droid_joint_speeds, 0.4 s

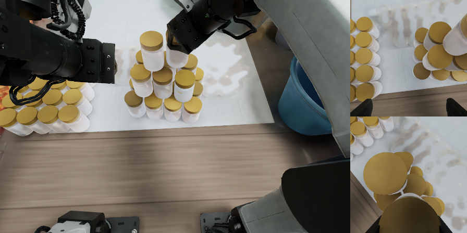R joints 13 99 105 -64 -20 -31, 397 -33 273, 42 44 -80, 75 -66 3, 54. L joints -6 72 80 -61 0 0, 317 149 272, 60 -5 -80, -10 -99 -1, 83. Camera 50 -3 550, 46 -4 -89, -4 -100 2

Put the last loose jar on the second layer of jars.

[0.00, 0.01, 0.01, -0.01, 0.02, 0.00, 0.55, 0.00, 0.00, 0.00, 0.00, 0.00, 0.00, 0.11]
